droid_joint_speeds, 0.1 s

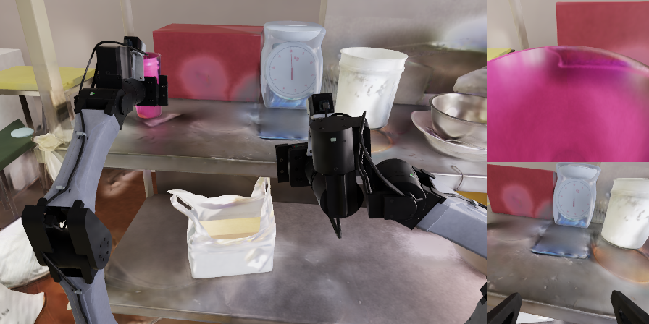R joints 83 75 99 -34 76 5, 193 -60 502, 99 13 -6, 13 -99 10, 92. L joints 3 89 121 -38 2 -1, 438 323 531, 99 1 -12, 1 -100 0, 90. Camera -393 10 767, 88 8 -46, 9 -100 2

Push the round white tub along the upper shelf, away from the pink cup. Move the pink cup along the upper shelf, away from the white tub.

[0.33, -0.26, -0.53, -0.10, 0.10, 0.45, 0.00, 0.00, -0.26, -0.12, -0.13, 0.02, 0.04, 0.00]
